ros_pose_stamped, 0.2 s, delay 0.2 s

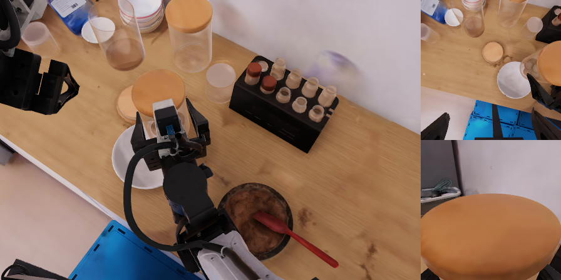R 364 138 186, 82 58 -2, 58 -82 1, 82. L 293 276 312, 49 -1 -87, 1 -100 2, 92. Camera 114 -34 703, 40 14 -91, 33 -94 0
right_pose: {position: {x: 0.3637, y: 0.1376, z: 0.1859}, orientation: {x: -0.678, y: -0.221, z: -0.670, w: 0.209}}
right_gripper: {position: 0.0819}
left_pose: {position: {x: 0.2934, y: 0.2758, z: 0.3117}, orientation: {x: 0.968, y: 0.008, z: 0.251, w: 0.007}}
left_gripper: {position: 0.0918}

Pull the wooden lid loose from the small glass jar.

right_pose: {position: {x: 0.3550, y: 0.2592, z: 0.1559}, orientation: {x: -0.694, y: -0.149, z: -0.687, w: 0.154}}
right_gripper: {position: 0.0414}
left_pose: {position: {x: 0.3355, y: 0.3203, z: 0.3106}, orientation: {x: 0.970, y: 0.091, z: 0.223, w: -0.010}}
